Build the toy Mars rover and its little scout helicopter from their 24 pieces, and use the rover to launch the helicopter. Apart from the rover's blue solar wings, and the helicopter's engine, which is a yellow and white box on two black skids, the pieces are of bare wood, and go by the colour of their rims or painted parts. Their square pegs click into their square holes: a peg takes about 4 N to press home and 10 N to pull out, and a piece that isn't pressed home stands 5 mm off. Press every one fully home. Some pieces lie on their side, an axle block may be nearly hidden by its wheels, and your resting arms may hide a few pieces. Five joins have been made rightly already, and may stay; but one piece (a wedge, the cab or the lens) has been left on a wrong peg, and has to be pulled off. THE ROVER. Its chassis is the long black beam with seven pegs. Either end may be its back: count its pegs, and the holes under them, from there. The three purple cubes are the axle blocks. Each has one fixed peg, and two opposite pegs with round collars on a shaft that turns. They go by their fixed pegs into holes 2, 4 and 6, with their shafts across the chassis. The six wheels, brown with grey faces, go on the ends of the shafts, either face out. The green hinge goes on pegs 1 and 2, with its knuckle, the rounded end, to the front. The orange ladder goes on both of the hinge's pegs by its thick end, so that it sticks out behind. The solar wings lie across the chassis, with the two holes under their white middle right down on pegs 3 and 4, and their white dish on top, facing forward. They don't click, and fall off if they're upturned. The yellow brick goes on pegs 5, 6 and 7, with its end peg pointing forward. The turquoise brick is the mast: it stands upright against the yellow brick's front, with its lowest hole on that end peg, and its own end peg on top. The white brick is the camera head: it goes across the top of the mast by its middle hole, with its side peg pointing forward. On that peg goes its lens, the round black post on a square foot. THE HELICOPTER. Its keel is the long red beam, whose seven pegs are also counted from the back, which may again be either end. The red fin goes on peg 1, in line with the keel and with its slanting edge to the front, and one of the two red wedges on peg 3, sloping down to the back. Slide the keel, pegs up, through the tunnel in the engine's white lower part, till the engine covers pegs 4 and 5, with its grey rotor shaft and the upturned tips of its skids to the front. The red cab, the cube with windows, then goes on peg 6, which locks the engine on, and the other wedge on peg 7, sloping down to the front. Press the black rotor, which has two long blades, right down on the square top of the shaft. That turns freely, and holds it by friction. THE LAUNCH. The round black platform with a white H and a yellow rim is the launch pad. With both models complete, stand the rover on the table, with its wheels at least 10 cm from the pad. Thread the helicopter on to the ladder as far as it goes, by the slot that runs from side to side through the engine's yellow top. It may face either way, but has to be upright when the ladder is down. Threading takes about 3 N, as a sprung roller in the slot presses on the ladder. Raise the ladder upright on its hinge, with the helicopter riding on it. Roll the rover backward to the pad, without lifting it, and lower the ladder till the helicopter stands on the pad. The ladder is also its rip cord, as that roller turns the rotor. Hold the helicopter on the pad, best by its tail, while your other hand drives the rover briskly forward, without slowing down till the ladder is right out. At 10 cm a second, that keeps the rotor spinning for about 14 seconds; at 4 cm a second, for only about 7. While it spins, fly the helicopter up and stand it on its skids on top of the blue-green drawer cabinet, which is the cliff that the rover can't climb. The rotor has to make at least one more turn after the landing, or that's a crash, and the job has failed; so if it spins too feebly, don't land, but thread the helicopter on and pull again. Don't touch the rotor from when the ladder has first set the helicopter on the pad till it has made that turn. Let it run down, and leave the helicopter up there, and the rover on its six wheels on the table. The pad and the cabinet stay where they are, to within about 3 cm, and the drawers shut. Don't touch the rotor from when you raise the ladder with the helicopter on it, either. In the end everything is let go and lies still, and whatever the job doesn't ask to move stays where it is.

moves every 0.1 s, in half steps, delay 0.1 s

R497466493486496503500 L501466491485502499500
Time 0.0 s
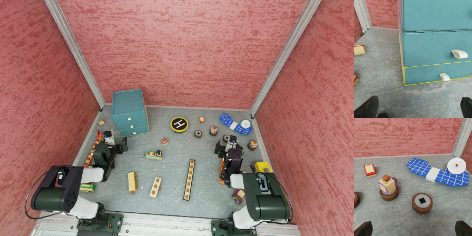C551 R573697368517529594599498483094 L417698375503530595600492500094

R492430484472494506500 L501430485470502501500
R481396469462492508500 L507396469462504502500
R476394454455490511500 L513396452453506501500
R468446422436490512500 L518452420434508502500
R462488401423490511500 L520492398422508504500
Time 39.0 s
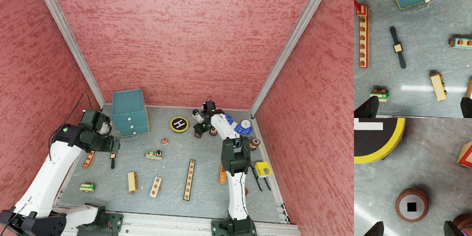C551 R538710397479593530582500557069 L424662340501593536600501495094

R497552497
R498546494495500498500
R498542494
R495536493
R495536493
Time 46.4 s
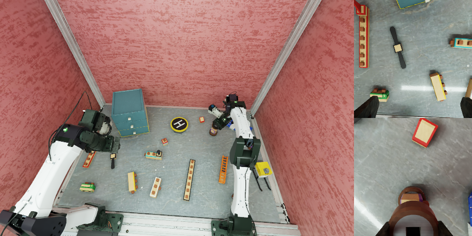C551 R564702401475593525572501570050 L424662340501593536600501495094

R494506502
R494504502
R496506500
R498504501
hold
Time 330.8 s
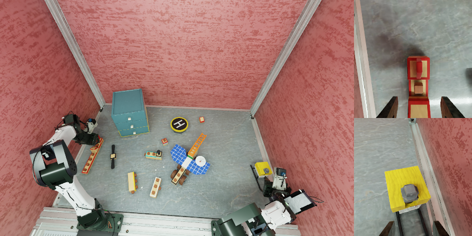C551 R616698317522553582598490481045 L378709375506593535599499486050

R490494506510490494500
R490494506509492495500
R491494505509492495500
R493496505507494495500
R497494503505496496500
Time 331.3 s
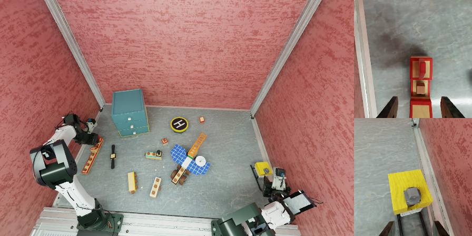C551 R615698318520550584598488483045 L377709376504594535599500487050

R499496503 L504502499
hold
hold
R499500498500500500533
R499500498500500500533
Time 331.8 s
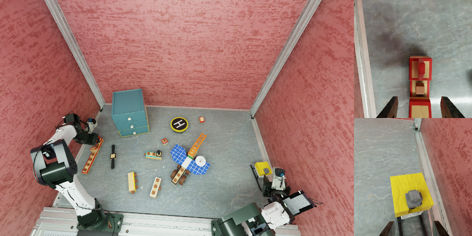C551 R615697318520548585598487485053 L378709375504594534599500488050

R499502498500500500517
hold
hold
hold
hold
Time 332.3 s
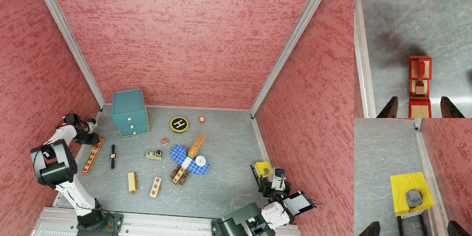C551 R615697318520548585598487485078 L378709375505594534599500488050

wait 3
R500504506 L502518506
R502508510 L504534509
R503512514 L503550514
R506516515 L503560514
R506520515 L502564510
R508520514 L501566508
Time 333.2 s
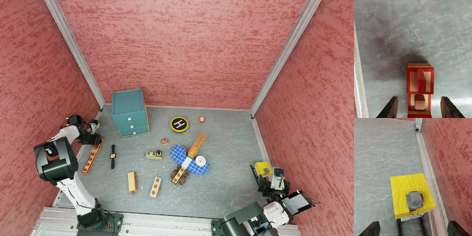C551 R615698320519547586598486486078 L378715378505594534599499487050

R510520513 L500546506
R512518515 L501526502
R512518515 L500510500
R512518515 L501508497
R512518515 L502508493
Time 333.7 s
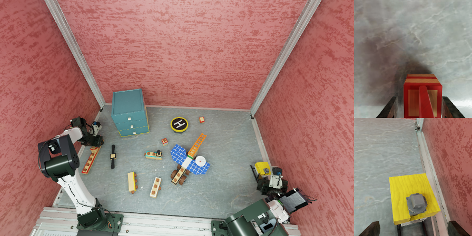C551 R616702322518547586598487486078 L378721380505594534599500487050

R512518515 L503508492
R512518515 L503508492
R512518515 L500502496
R512518515
R512516515 L498496501
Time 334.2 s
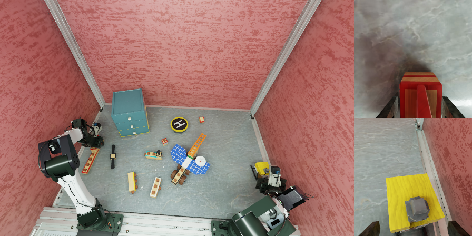C551 R616704324518547586598487487078 L379723379505594533599499488050

R511516513
R511518513
R509514512
R507510508
R506506504
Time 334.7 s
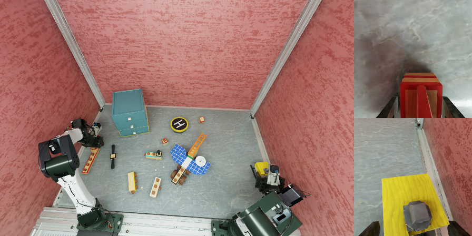C551 R617707326518547586598487486078 L379723379505594534599500488050

R507506502
R505508502497504503500
R505508502495504504500
R503508503
R503504503
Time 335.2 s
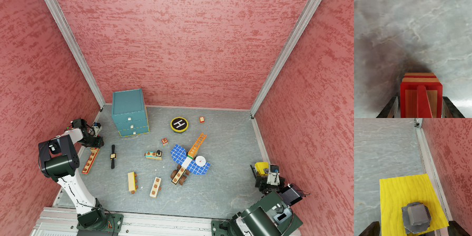C551 R617707327519548586598487485078 L379723379505594534599500488050

R504500500
R504498500
R503496501
R503496501
R503496501
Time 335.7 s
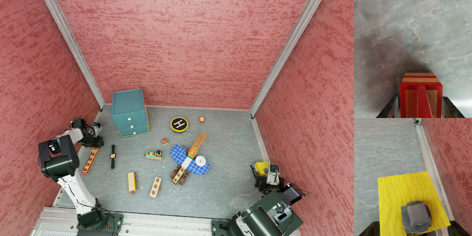C551 R618708327520549585598488485078 L379723379505594534599500488050

R503496501
hold
hold
R500498500502500499460 L502500499500500500460
R500500500502500499460 L502500499500500500460
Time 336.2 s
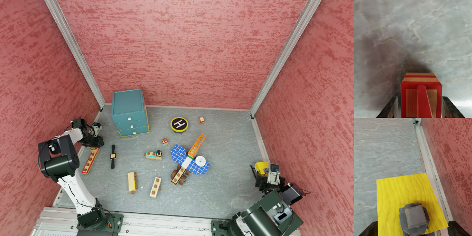C551 R618708327520549585598488485071 L379722379504594534599500488040

R500500500502500499460 L500500500498500501470
R498500501502500499460 L500500500500500500470
R498500501502498499460 L500500500500500500470
hold
hold
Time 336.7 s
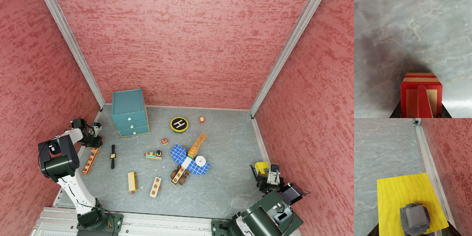C551 R618708327520549585598488485064 L379723379504594534599500488031

hold
hold
hold
hold
hold
R497478499 L500478500
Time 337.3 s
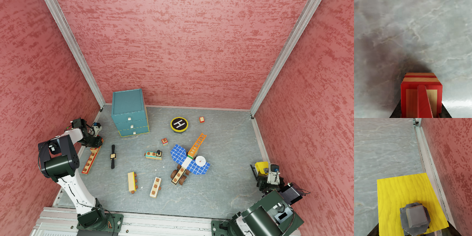C551 R618707327519549585598488485064 L379723379504594534599500488031

R497456499 L500456500
R500458500 L500458500
R505464502 L497462510
R505482502 L496474512
R503492501 L495486510
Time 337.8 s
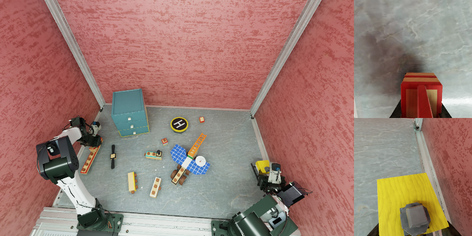C551 R617704327518549586598488486064 L379719377505594532599499488031

R505488502 L495488510
R507484502 L494486513
R508484503 L494488513
R507486502 L497492510
R504492500 L499498503
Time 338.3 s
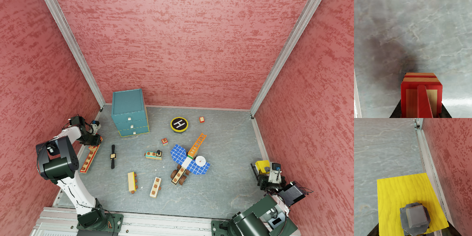C551 R617703327518549585598489486064 L379717378505594534599500488031

hold
hold
hold
hold
R485458499500496500490 L512464480500488500490
R468416500500490500490 L524428463499478498490
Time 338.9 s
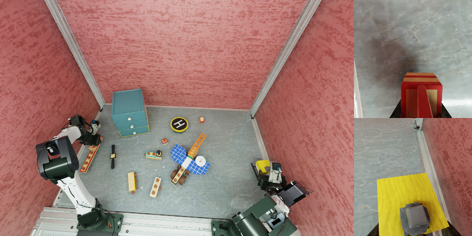C551 R617702327518549585598488486064 L379717379504594534599500488031

R434396502500486500490 L554402457499468498490
R401410500498484505490 L577400461497464497490
R381462497491484516490 L588434472492466495490
R389496491487490522490 L582468479487466494490
R408504491485498521490 L567478489487466494490
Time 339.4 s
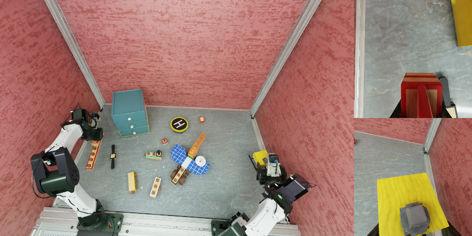C551 R604679329513542590598479496064 L391697376499593538600500502031

R445510491488504518490 L538482494492472497490
R450502492490506513490 L537474503497474499490
R447498495492506512490 L546472508498472501490
R430488497493504509490 L560466515498472501490
R454488497494506507490 L548476513498478501490
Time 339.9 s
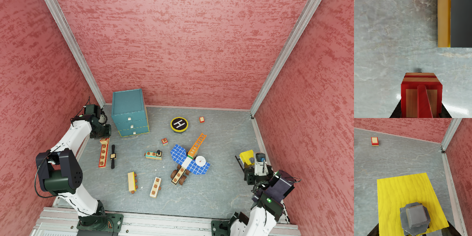C551 R587677328504546589599485503064 L403692376495594535599499516031

R460492496494510507490 L544488515496476500490
R458496497492514507490 L546502514491474499490
R437494499494510507490 L557504521490472502490
R465492499495514504490 L547512516490478502490
R477488501499520503490 L545516517490476502490
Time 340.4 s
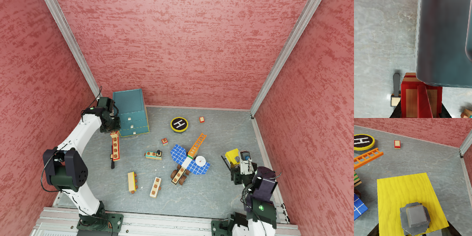C551 R570674328495548588598486513064 L416685382493593537597497526031

R474490504497522503490 L542518520488472502490
R448488503499516503490 L553514531491468504490
R474484504501520502490 L542518520491476504490
R484484508503526501490 L539528517491474504490
R479486512503528501490 L532530526493468503490
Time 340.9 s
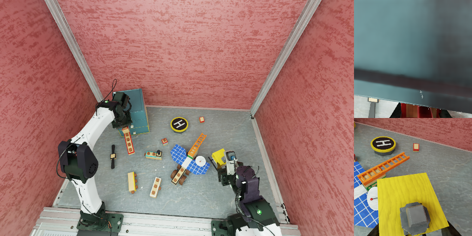C551 R556672327490549586598488518064 L428683387490593534593496537031

R449484511504520500490 L538534537493462505490
R470484512505520502490 L528534532494470507490
R480482514507526502490 L523534508496480506490
R473480515510524503490 L515530483495486504490
R442476512510516503490 L517528472495490504490
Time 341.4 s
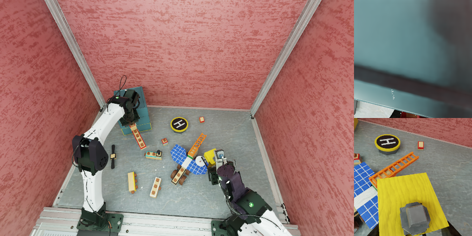C551 R543672327491552585598487518064 L435685392485594530586497552031

R460480513510516503490 L514522475495492504490
R463480516510518505490 L514508471500494504490
R455478516513518506490 L515504462
R433474515513514506490 L519504454
R450476515513512506490 L512504465
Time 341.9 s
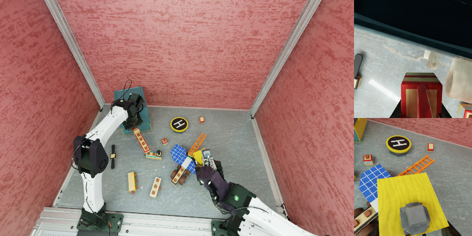C551 R531672327491553584597486520064 L439688387484594529585498553031

R455482516511514506490 L504506481
R449480513514514508490 L493506494500496504490
R426480514514510508490 L490508495498496505490
R447484512511510506490 L490508495498498505490
R449486513511510506490 L492506495498498505490
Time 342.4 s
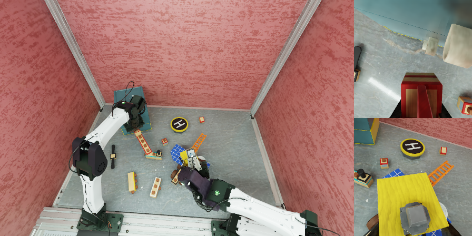C551 R515673327488554583596486523064 L441687384484594529584498554031

R443486514513510506490 L492506495
R421490513513508506490 L495502498
R444492511512508504490 L497502497
R447494512512508504490
R442494512513508506490
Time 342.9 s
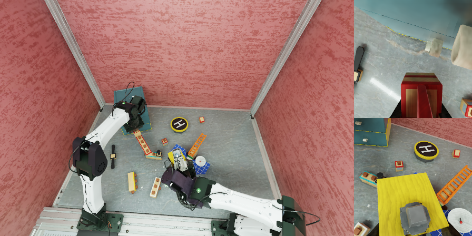C551 R503673328486554583596486524064 L440688384482594528584500554031

R421498513512506504490
R442500512512506504490
R446504510512506504490
R443508509512504504490
R429512510512502504490
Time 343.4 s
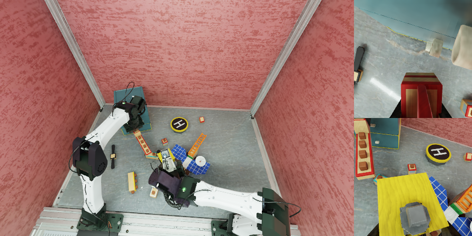C551 R491675328484553583595487527064 L440688384482594528584500554031

R443512509510504505490
R459516510510504505490
R469516508510502505490
R471520507510502503490
R474524506509500501490
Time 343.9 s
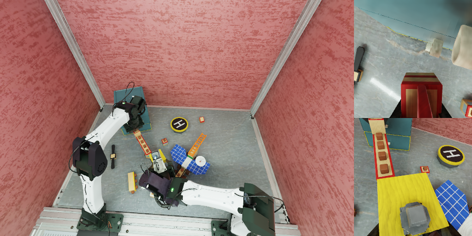C551 R480680329480551583595489530064 L440688384482594528584500554031

R480526504508500499490
R484526502508500499490
R487528501507500497490
R491534499507500495490
R493538498504500494490
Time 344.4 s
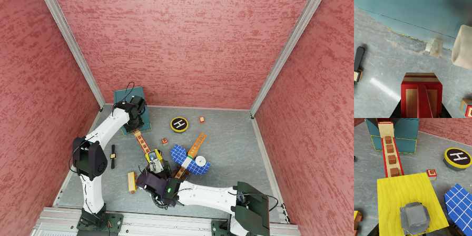C551 R476681330477549584594491531064 L440688384482594528584500554031

R495538498504500494490
R497532497504502494490
R501528497504502494490
R503524497504504494490
R506524498504504494490
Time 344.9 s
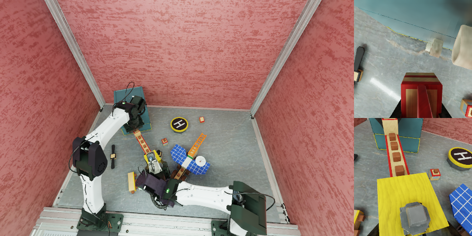C551 R475683330476549584594491533064 L440688384482594528584500554031

R506524498503504492490
R506524498503504492490
R508520499504504494490
R511512500505504496490
R508500503506504498490
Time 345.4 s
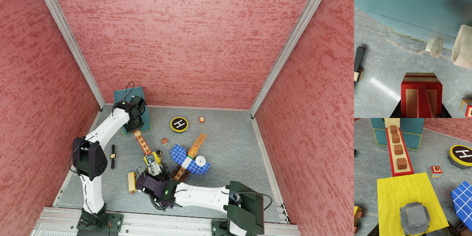C551 R475686329477550583594488533064 L440688384482594528584500554031

R504494505
R501494504
hold
hold
hold
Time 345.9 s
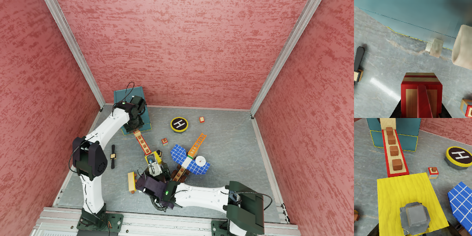C551 R476686330478548585594488531064 L440688384482594528584500554031

hold
L504510499
L506516498
L507522497502500499490
L508524499
